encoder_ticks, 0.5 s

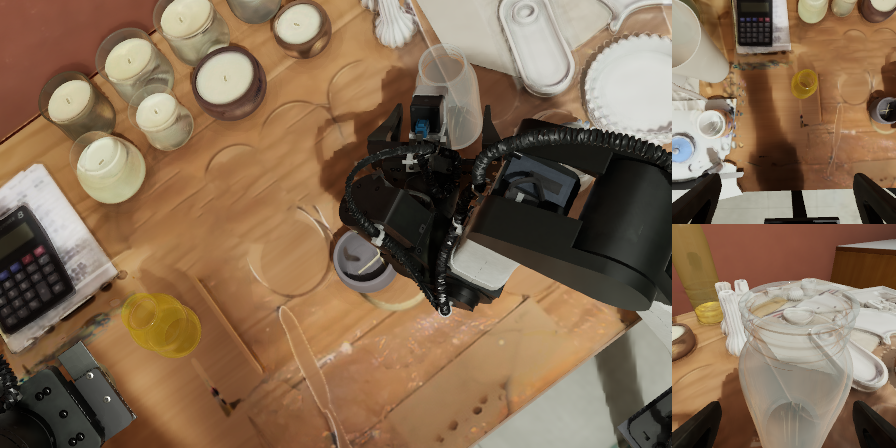R joints 29 116 41 43 68 30, 402 -180 74, 72 -66 -20, -68 -73 0, 94. L joints 11 78 99 -83 6 11, 284 257 316, 46 -2 -89, -4 -100 0, 93. Camera 6 10 919, 40 -3 -92, -55 -80 -22
2374,3367,2515,2536,2822,2393,94,2171,2939,3170,1100,2115,2178,93

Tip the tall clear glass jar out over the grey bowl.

2330,3419,2568,2524,2827,2386,90,2171,2939,3170,1100,2115,2178,94
